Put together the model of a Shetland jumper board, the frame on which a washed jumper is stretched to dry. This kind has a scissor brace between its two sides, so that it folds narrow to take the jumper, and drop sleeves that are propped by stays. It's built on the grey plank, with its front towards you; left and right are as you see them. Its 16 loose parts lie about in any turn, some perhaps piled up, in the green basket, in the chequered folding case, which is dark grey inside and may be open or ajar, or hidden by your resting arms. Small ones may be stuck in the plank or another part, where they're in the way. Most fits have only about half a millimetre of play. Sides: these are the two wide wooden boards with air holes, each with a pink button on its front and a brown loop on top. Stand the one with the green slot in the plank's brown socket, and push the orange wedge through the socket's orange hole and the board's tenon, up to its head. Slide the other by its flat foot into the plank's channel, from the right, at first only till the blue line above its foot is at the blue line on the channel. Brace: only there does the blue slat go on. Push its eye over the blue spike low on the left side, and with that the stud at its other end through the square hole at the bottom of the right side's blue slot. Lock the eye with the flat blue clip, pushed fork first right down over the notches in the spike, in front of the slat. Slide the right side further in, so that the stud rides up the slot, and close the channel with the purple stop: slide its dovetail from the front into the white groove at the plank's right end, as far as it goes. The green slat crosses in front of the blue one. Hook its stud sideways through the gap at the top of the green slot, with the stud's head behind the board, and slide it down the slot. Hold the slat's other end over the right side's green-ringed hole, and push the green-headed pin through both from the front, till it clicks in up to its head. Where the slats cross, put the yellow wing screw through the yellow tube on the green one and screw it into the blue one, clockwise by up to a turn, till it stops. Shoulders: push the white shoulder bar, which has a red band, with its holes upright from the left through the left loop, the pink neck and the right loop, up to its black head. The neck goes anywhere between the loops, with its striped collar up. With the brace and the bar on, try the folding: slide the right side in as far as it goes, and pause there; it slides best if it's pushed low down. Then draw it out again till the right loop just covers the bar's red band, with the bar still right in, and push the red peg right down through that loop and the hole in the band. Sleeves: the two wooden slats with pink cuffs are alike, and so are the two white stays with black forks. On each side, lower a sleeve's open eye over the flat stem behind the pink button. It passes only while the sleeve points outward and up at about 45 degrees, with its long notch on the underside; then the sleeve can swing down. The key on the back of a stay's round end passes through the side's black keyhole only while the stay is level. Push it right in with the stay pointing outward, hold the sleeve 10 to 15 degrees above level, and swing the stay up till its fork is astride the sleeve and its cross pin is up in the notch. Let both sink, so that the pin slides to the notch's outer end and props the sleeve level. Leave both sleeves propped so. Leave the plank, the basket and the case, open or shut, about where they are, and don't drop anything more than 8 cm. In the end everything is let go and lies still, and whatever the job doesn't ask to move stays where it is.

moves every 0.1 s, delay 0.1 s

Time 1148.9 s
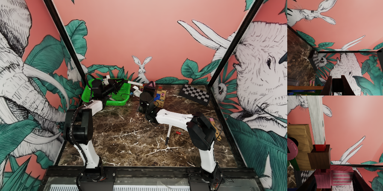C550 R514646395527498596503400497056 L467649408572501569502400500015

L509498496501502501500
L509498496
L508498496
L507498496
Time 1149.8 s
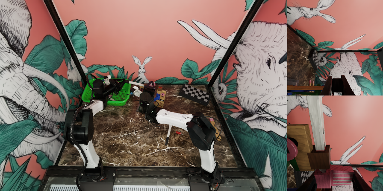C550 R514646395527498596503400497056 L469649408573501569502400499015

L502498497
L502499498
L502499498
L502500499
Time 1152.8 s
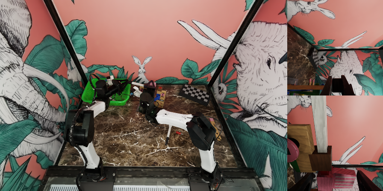C550 R514647395527498596502400497073 L474649406574501568503400499015

R494497473
R496493470
R498493471
R500487473502502503500
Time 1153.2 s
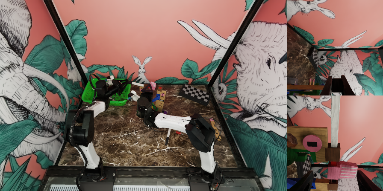C550 R510651387525499597499400499073 L474649405574501568503400498015

R504481477503502505500 L501500501
R505480480503503505500 L502500501
R506480486502503505500 L502500501499501500500
R506482490502502504500 L502500501
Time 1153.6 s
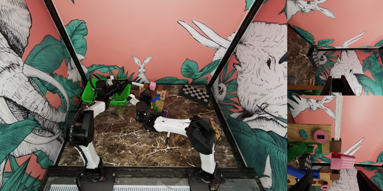C550 R509650383525499597500400499073 L474649405574501567503400498015

R506484492502502504500 L504500500
R506485493502502504500 L505500500
R506485493502502504500 L506500500
R506485493502502504500 L507500499
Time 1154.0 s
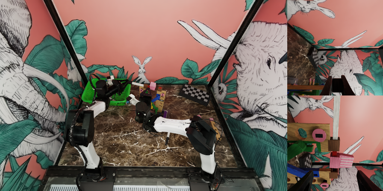C550 R509650382526499597500400498073 L475649405574501567503400498015

R504486494502501503500 L507500499
R503491496 L507500499
R501497499 L507500499
R500502500 L507500499
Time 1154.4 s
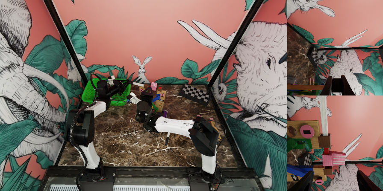C550 R510645381527497596504400496073 L476649405574501567503400498015

R499503501 L507501498
R499503501 L507500498499499499500
R499502501 L507500498
R499502501 L507500498
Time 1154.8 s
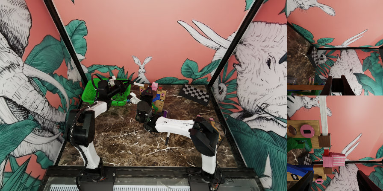C550 R511646381527497596503400496073 L478649405574501567502400499015

R499502501 L507499498
R499502501 L507499498
R499502501 L507499498
R499502501 L507499497
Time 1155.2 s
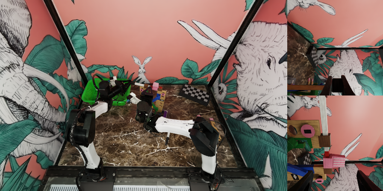C550 R511646381527497596503400496073 L479649405574501567502400499016

R499502501 L507499497
R499502501 L507499497
R499502501 L507499497
R500502501 L507499497
